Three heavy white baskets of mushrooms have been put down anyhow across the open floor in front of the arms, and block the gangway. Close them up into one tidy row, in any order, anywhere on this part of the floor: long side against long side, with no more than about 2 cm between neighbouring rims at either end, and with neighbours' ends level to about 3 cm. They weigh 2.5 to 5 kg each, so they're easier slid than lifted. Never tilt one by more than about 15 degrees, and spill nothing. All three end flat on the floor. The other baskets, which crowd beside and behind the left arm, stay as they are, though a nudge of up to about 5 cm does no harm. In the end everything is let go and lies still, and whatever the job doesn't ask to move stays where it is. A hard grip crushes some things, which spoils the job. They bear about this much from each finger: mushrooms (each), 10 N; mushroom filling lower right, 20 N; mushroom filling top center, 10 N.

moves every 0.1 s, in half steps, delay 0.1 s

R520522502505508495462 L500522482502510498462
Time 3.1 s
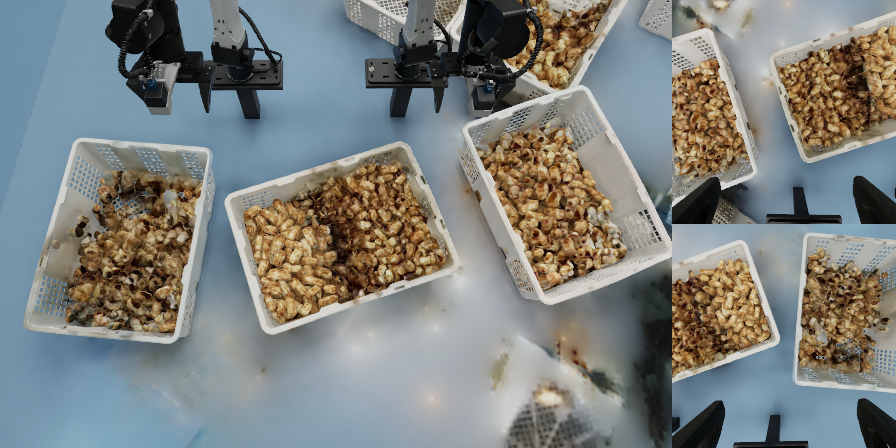C572 R431702370499588452400498500094 L561704372501589455400500497094

R538544504508514490462 L500542461505522497462
R572580509516528483479 L499580426509540494480
R590596511519540479500 L499606400510556492500
R600602511519552477500 L494616382508566493500
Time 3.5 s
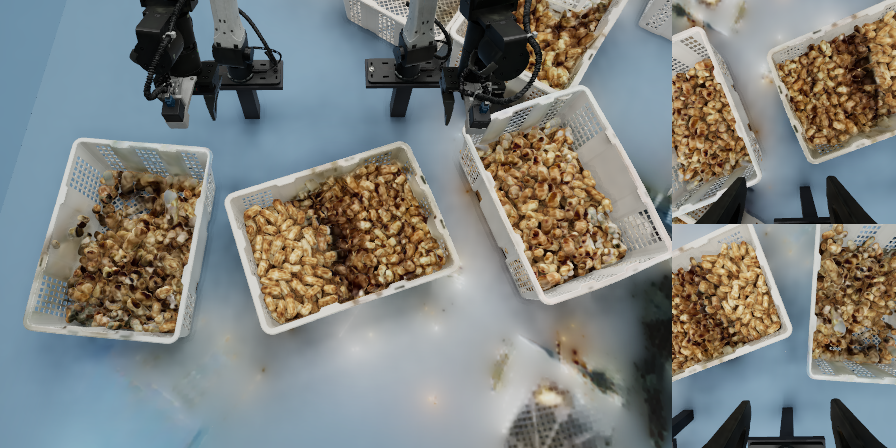C572 R440712371503592461400504503056 L562712367500592461400502506057

R597604506519562477500 L490616375503572497500
R595606504521570478500 L484610372498576500500
R596610500523574478500 L479608375495578503500
R598620498527580479500 L476606374495580505500
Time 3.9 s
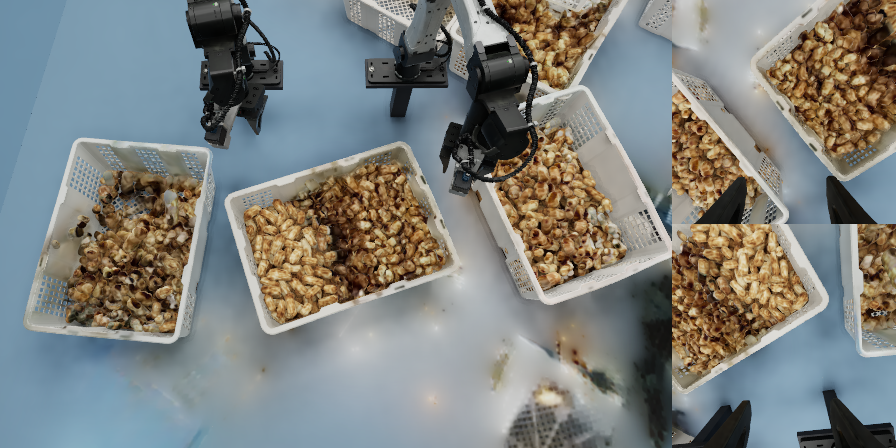C572 R458730374505596474404512525056 L564735350492596473406502535057

R600624499528582481500 L475596368490580508500
R600624501528586483500 L473590368486580509500
R604624503528590483500 L471594375487578512500
R603628507530594486500 L465602386489578514500
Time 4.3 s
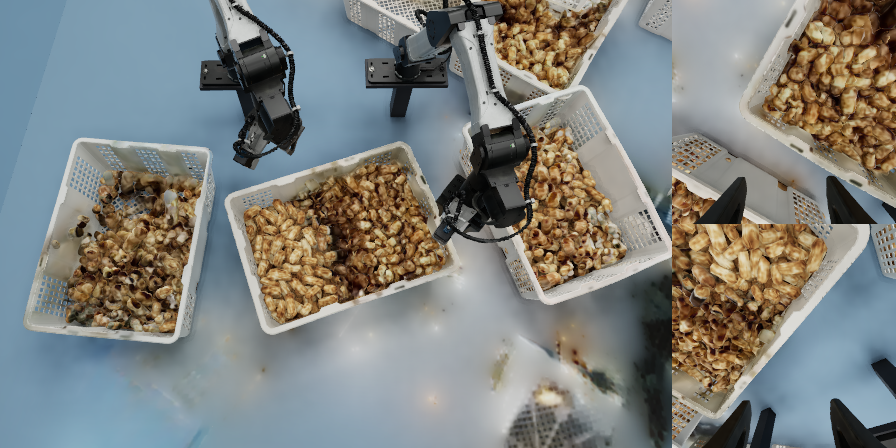C572 R474751375505599489419511558056 L564756331483596480424500565057

R602632509532598486500 L461610394490578516500
R584628510529588490500 L451608420492570517500
R567622512526580491500 L444602447497562516500
R544602513518554494500 L436584482503546515500
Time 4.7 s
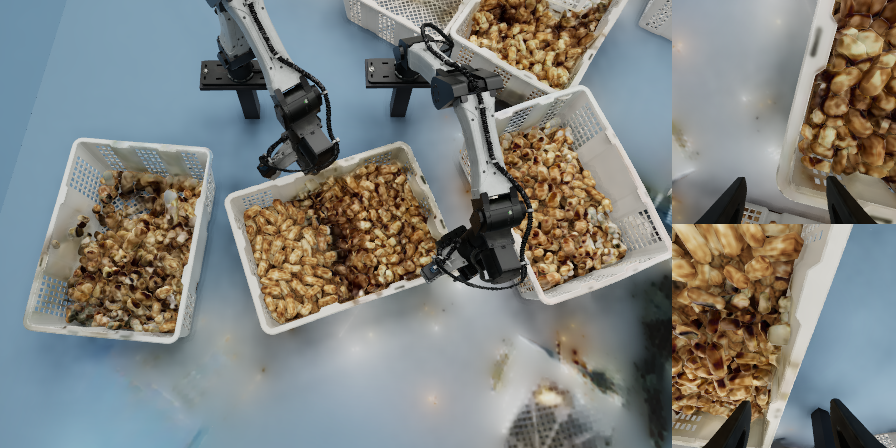C572 R488772375507600500450503586056 L564776312475595481449503586057

R529588516511532494500 L435568497503534515500
R516564520507516495500 L443546510503522515500
R510548522505506497500 L451532510499516512500
R506530520506504499500 L461526512501510513500
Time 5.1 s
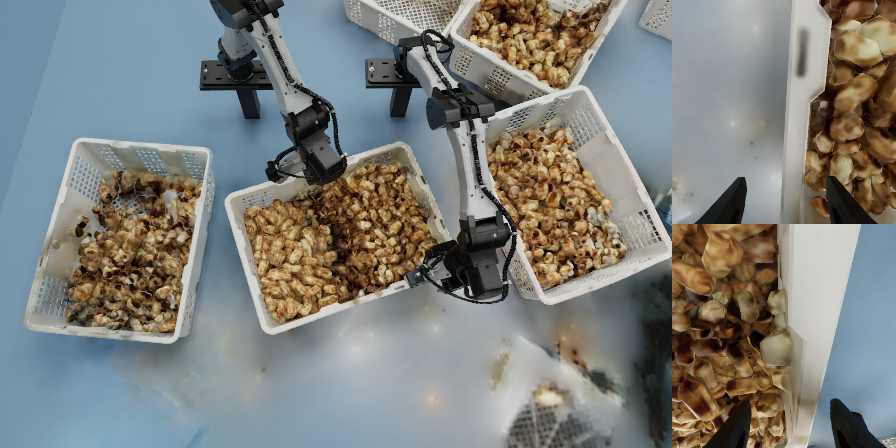C572 R492785375509600502465502594056 L559786310472595486462503592057

R504520519508502500500 L467514509501508513500
R502514521510502502500 L471498502499506512500
R497512524510500502500 L472496504499506512500
R497512526511500504500 L472496508501506513500
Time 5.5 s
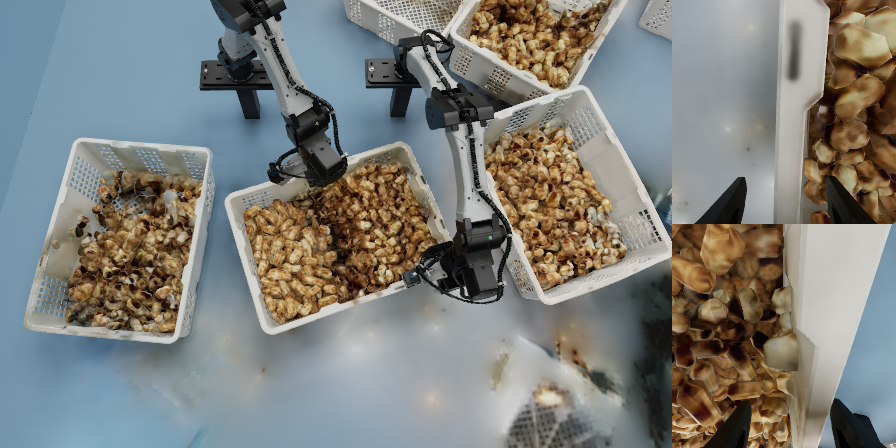C572 R493786374511599500466504594056 L558789310472595486463503593057

R496512528511500504500 L472496508503506513500
R495510525511500504500 L474496509504506511500
R493508521509500504500 L480498508505504507500
R490504516507500504500 L488498510505502505500
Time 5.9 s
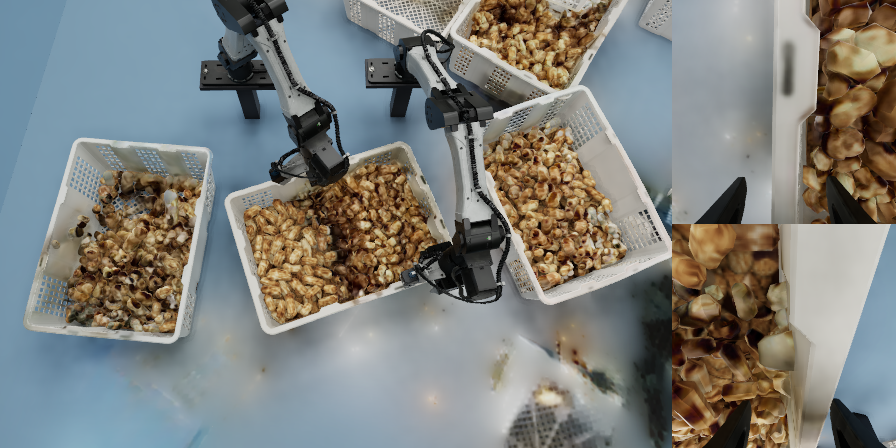C572 R494787376511599501466502594056 L556789310468594485465503593057

R491502514505500503500 L494500509
R492502510 L500500508
R495500505 L503500505
L504500501
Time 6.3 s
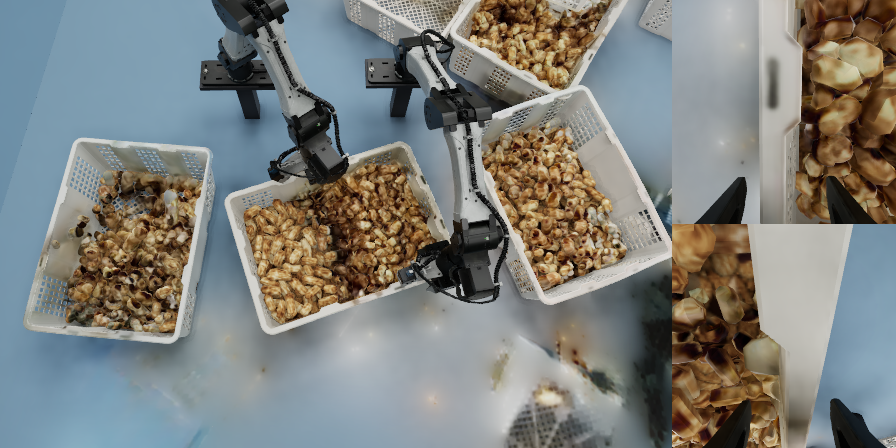C572 R493788378510599504466499594056 L554789311466593487465500594057

L504500499
L505502497
L504504499
L504506501
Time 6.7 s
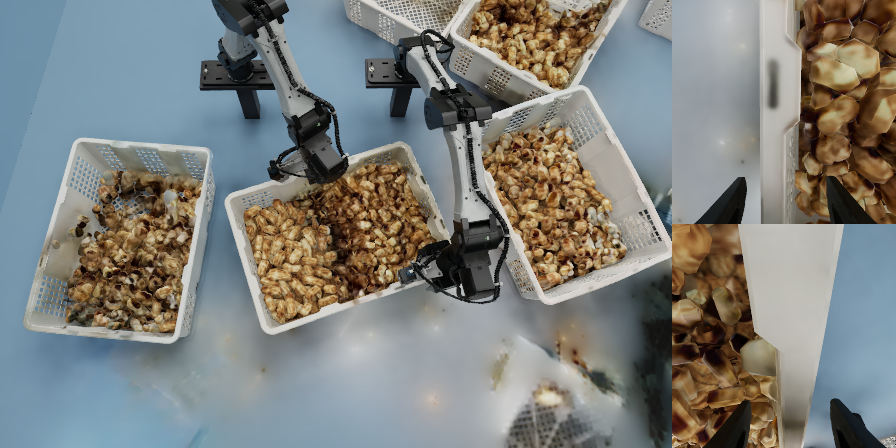C572 R492788378509599505466499594056 L554788311466593487465500594057

L504506501
L504506501
L504506501
L504502501
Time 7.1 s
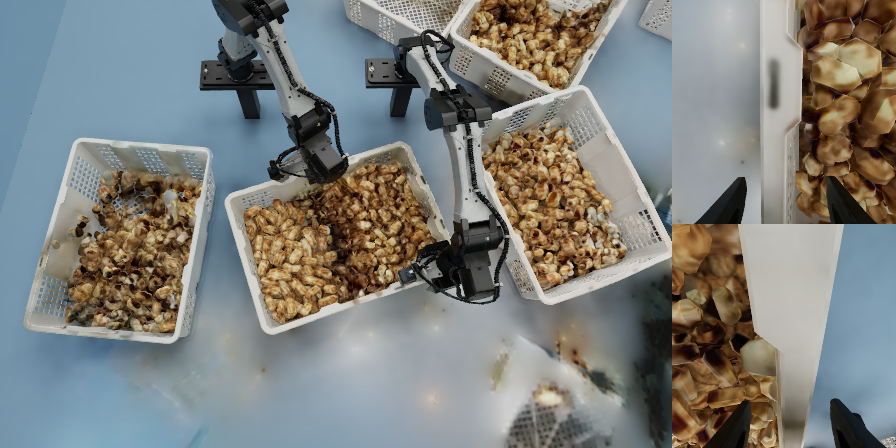C572 R492788378509599505466499594056 L554789311466593488465500594057

hold
hold
hold
R501498494500500500460 L501498496498500500460
R500494492500500500460 L500494492498500500460
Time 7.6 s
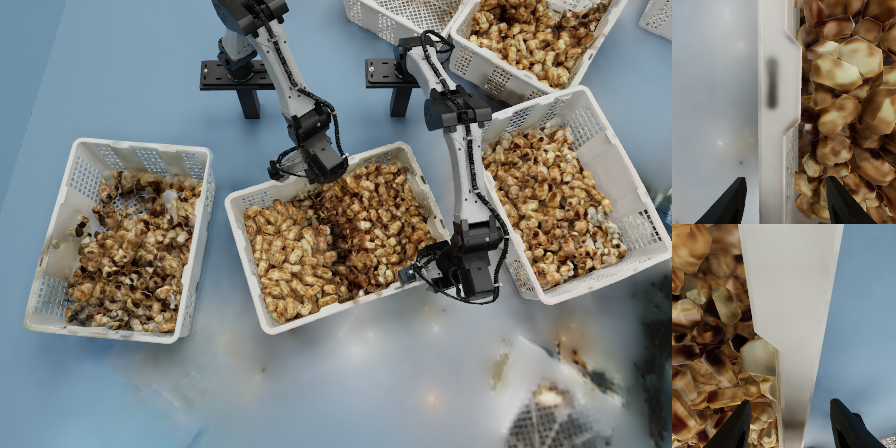C572 R492788378509599505466499594047 L554789311466593488465499594047

R502490492500500500462 L500490492498500498463
R501492496500500500482 L498492500502500500482
R503476495502498500484 L505480503502498500484
R504462493502496500484 L513468507500498500484
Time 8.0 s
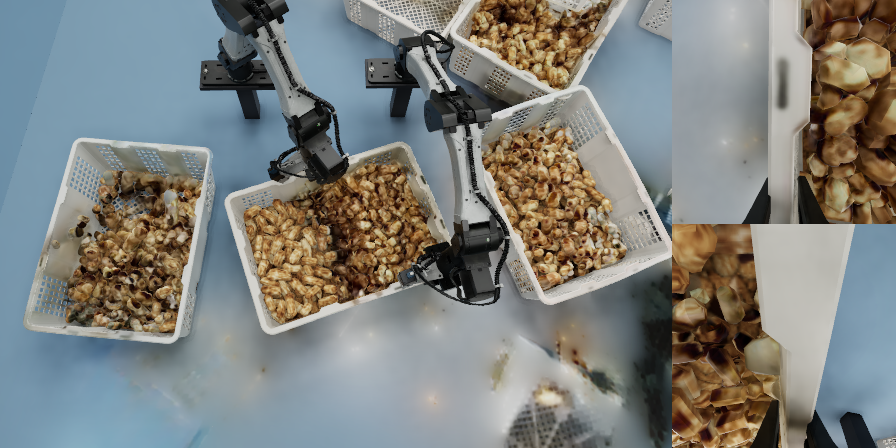C572 R493788377510599504466500594017 L554789310466593487465500594017

R504450489502490500484 L529458518500490500484
R507442487502482500490 L540448531500484500490
R503444484500474500490 L557444549500476500490
R502446480500466500490 L572440566502468500490
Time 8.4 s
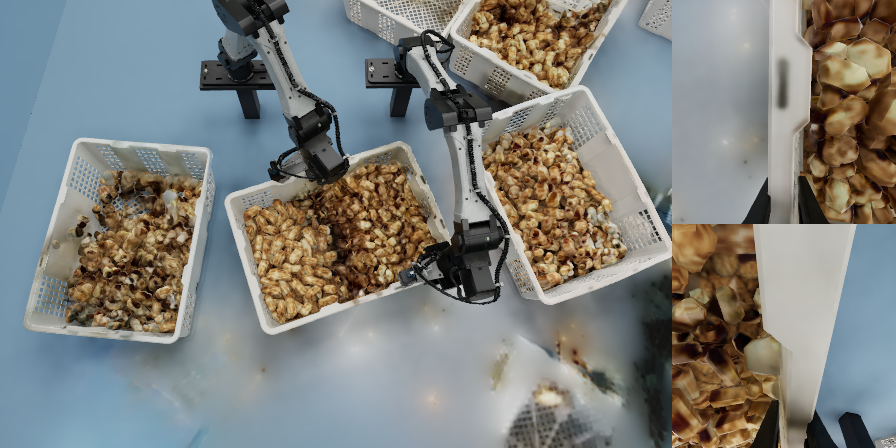C572 R492788378509599505465498594017 L554789310466593486464501593017

R501452476498460498490 L578438574504462499490
R500454469495456495490 L588430578505458495490
R495456466493452494490 L587430592503454495490
R496458460491452492490 L580430586508454493490
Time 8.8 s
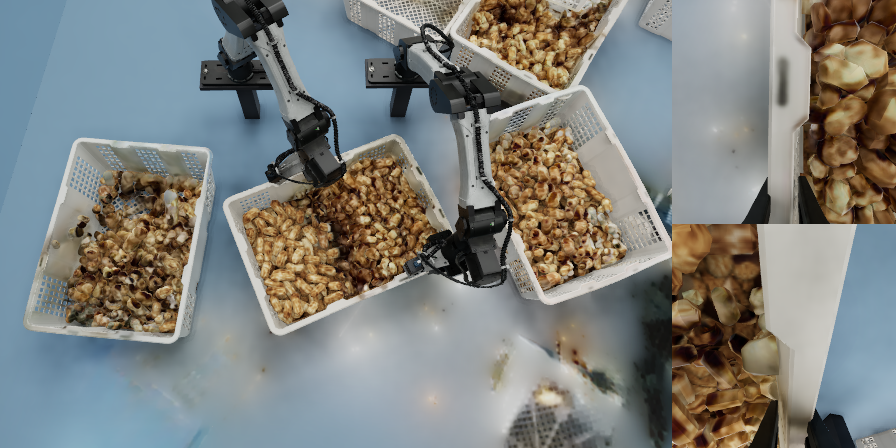C572 R489788379506599511456493590018 L557789318464592482456500590017

R498456453488454491490 L568430576502458490490
R495460448486454489490 L562426572501458488490
R494460441484452488490 L558424572501456488490
R493462435482452488490 L555424569499456485490
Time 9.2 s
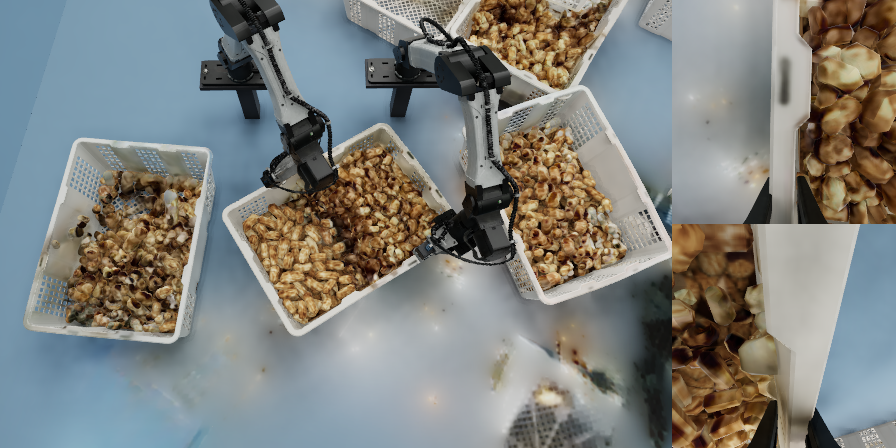C572 R485787380504599517444488582019 L561788329464591481443495582016

R495458425478452487490 L550424564497456485490
R495460419476450487490 L546420561495454483490
R494460411474450486490 L541420556494454482490
R496456405472450486490 L538422551492454482490
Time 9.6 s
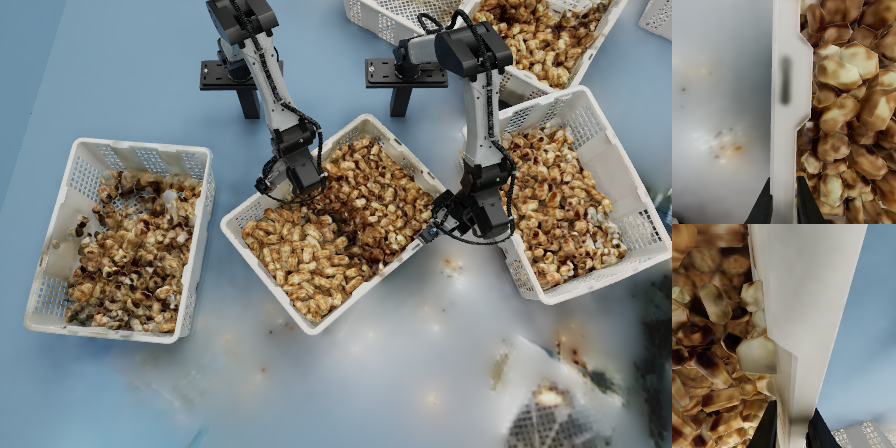C572 R479787380502598522433485573020 L561788341467592480432491573015

R497454397470450486490 L534426544490454481490
R499452389468450485490 L529428539485454483490
R500450384467452483490 L526430532483454482490
R497448379464452484490 L520432529483454482490
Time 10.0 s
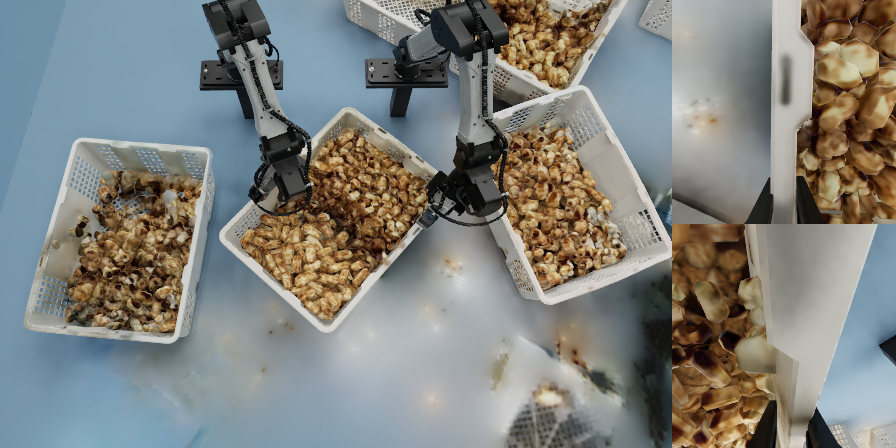C572 R473787379501597526423484562020 L560788352471593479422490562015

R497452377464454484490 L513434523483454482490
R496454374464454484490 L508436518481456482490
R494456372463456484490 L501434515481456482490
R494460372462456486490 L498428510479456481490
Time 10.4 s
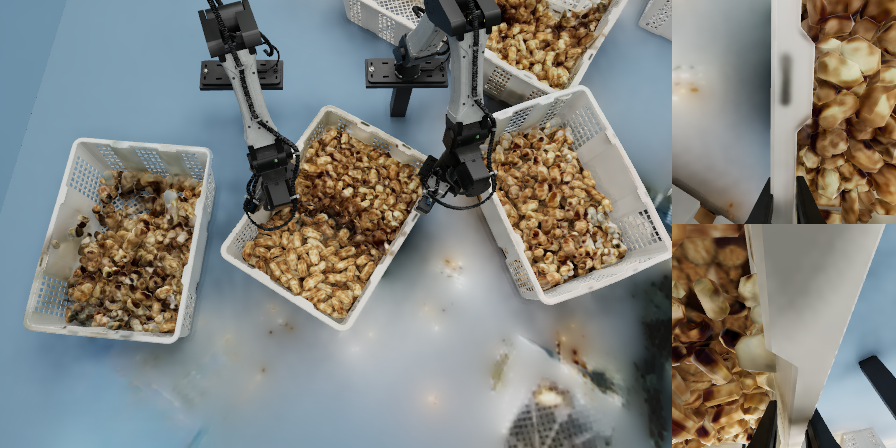C572 R467787375500596528414486549019 L557788362476594478414490549015

R493462370460456485490 L492426507479456481490
R491462367460458485490 L490430500477458483490
R492466365460458487490 L485434493475458484490
R491468361458460487490 L480440488473458484490
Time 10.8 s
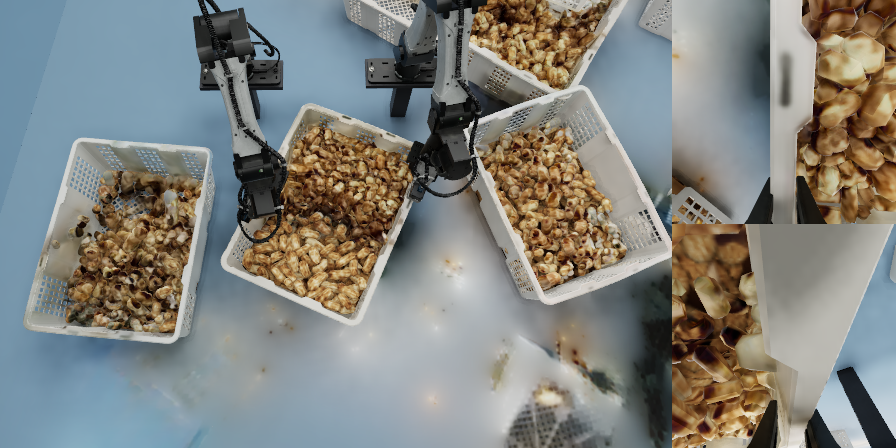C572 R460786371499595530408487537019 L552787371482596479408490537015

R489466359456460487490 L473444484470458486490
R487464356456460487490 L467448481468460485490
R487462356455462489490 L465448474468460487490
R487464358455464489490 L462448469466462487490
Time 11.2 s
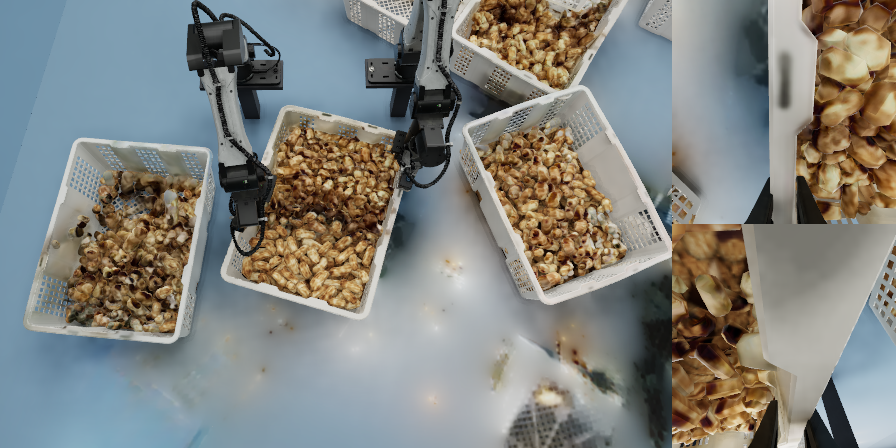C572 R453786367498595532403490524018 L544787379487597481403492525015

R487462360455464489490 L460446465464462488490
R486464362455466489490 L456444464462464488490
R486458364455468489490 L453446461461464490490
R483454366455468490490 L452448457459466489490
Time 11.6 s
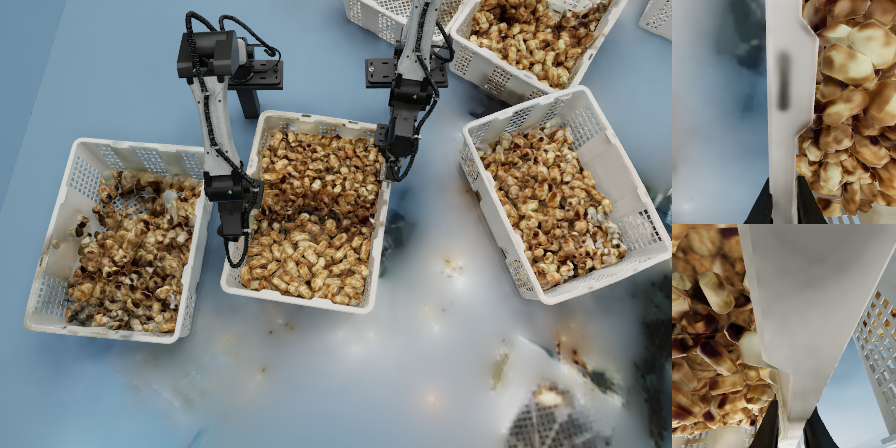C572 R447786362497595532401493512017 L535788386493598482401496513016

R483454368455470490490 L450450455459466491490
R483456370457470491490 L447448452458468493490
R480456371457472493490 L442450453458468495490
R477454375457472493490 L439448450460470498490
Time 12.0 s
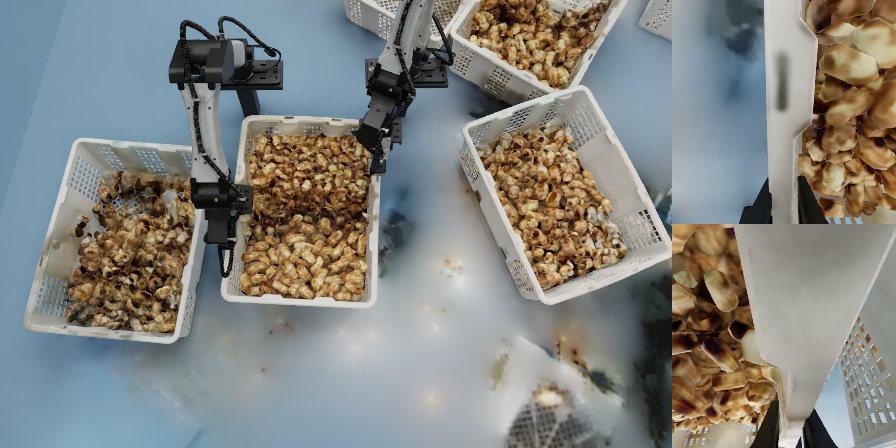C572 R442786357498595531400497502017 L527788390500598482400501502017

R481452379456476495490 L448448444460474498490
R484450382456478497490 L454450439461478500490
R491448388457482499490 L466454429461482500490
R496446391457484499490 L475456427461484502490
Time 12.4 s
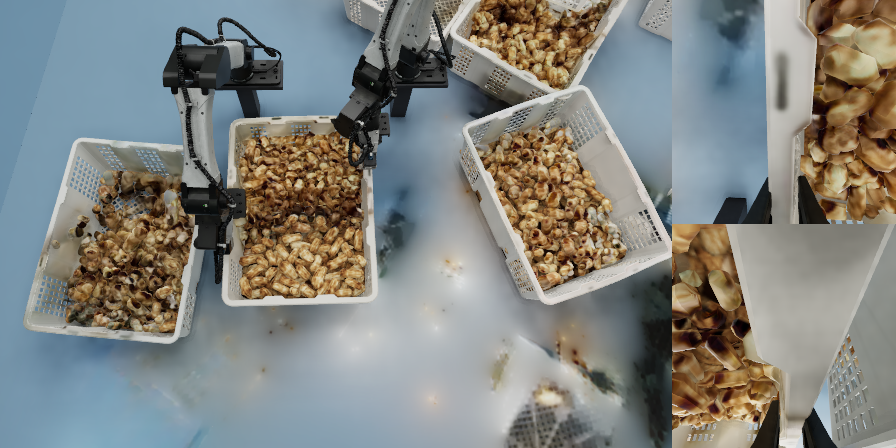C572 R439786355499595531400500496016 L522788393504598481400503495017

R506456405457488501490 L487464434461488502490
R512464417455488501490 L494468441461490502490
R514470425455490501490 L499472449461490502490
R518472434457490501490 L504474454461490502490
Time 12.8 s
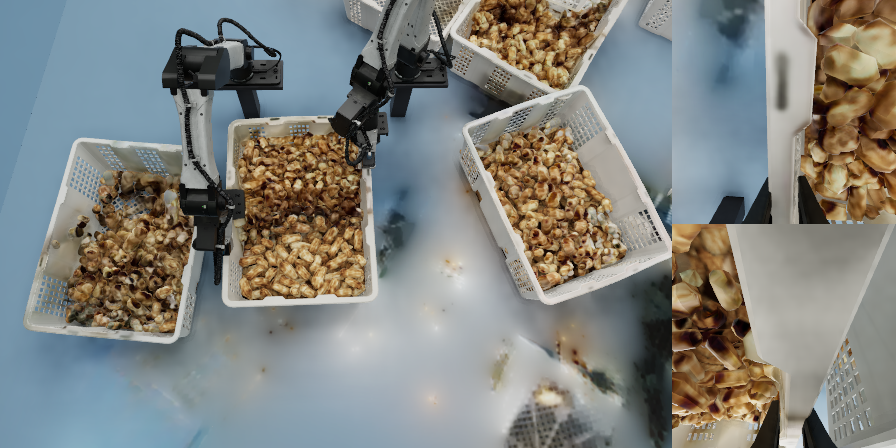C572 R438786354499595530400501495016 L521788393505598481400504494017

R518468434459490502490 L504470454463490502490
R519468439463492500490 L507468458465490501490
R522466443465492501490 L508468463467490501490
R523464448467492501490 L511468466467492499490
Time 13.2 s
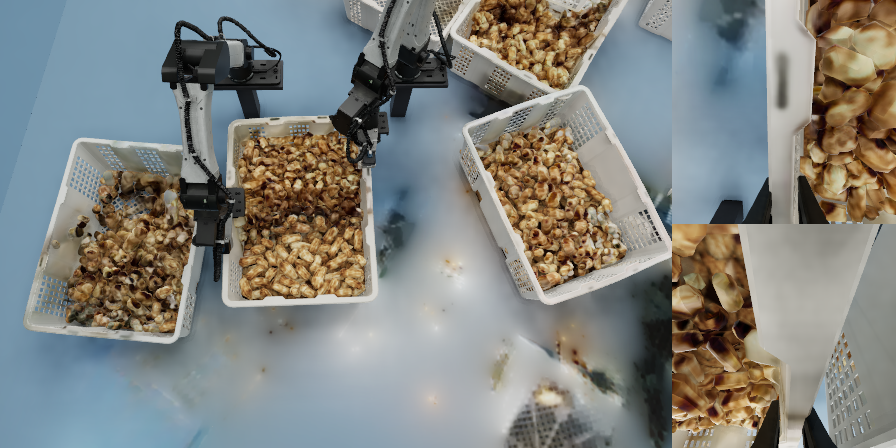C572 R438786354499597526400500495016 L521788393503597478400502495017

R526464452467492501490 L514470470467492499490
R528464455469492502490 L516472471470492498490
R530462457471492500490 L516472473470492498490
R530462457473492500490 L516472473472492496490
